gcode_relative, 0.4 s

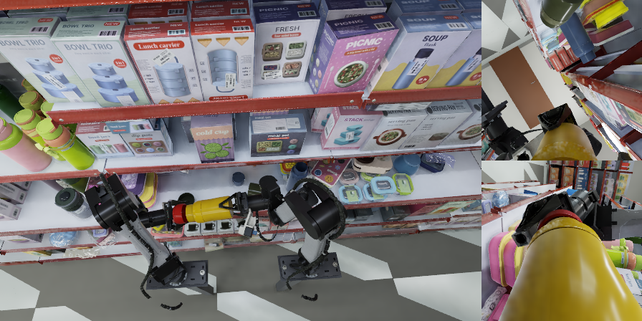R 201 54 292, -5 98 -17, -11 17 98, 81. L 219 200 227, 26 -92 -29, 87 10 48, 67. Camera -119 -1 1181, 50 -1 -87, -5 -100 -2

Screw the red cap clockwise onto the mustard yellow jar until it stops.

T1 G91 G1 X0.0 Y0.6 Z0.0 A0.1 B-0.1 C-0.1 S60.6
T2 G91 G1 X0.1 Y0.3 Z-0.4 A-0.1 B0.0 C0.1 S53.2
